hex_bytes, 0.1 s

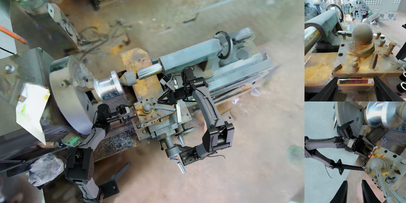R 33 792 198, -90 38 -22, 20 80 56, 26. L -132 953 168, 89 31 33, 34 3 -94, 63. Camera 2098, -1 97 24, 100 1 0

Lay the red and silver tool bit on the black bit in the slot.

800800800800800800B417DA7FA80D7FC7F47F382E
